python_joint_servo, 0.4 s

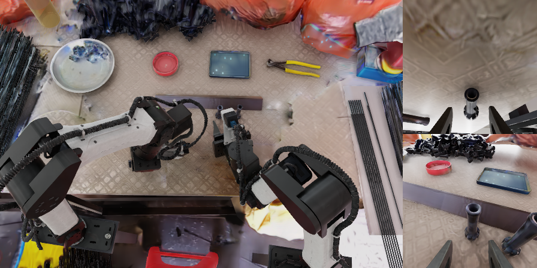R joints 44 118 31 68 18 6, 348 -35 26, 86 41 -32, 43 -90 1, 41. L joints -40 103 63 -66 -10 30, 204 172 29, -10 31 -95, -95 -32 -1, 42. Camera 8 -14 853, 34 4 -94, 14 -99 1
right.servo_j([0.775, 2.067, 0.535, 1.193, 0.314, 0.103])
right.gripper.move(0.041)
left.servo_j([-0.695, 1.806, 1.097, -1.144, -0.180, 0.516])
left.gripper.move(0.042)

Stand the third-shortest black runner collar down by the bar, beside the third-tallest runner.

right.servo_j([0.845, 1.787, 0.485, 0.876, 0.483, 0.405])
right.gripper.move(0.042)
left.servo_j([-0.696, 1.835, 1.073, -1.109, -0.184, 0.522])
